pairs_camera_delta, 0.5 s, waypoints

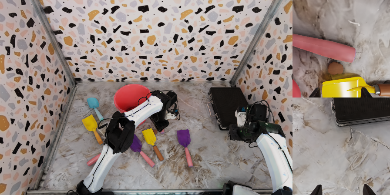R 427 174 790, 11 28 95, 99 6 -13, 49. L 65 162 922, -1 64 77, 45 69 -57, 45. Camera 876, 0 -65 -76

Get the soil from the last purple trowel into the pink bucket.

R: position x=+0 y=+0 z=+0 rotation rx=-0.1 ry=+0.0 rz=+0.0 grip=+1 | L: position x=-15 y=+22 z=+35 rotation rx=-2.3 ry=-1.7 rz=+1.5 grip=+1
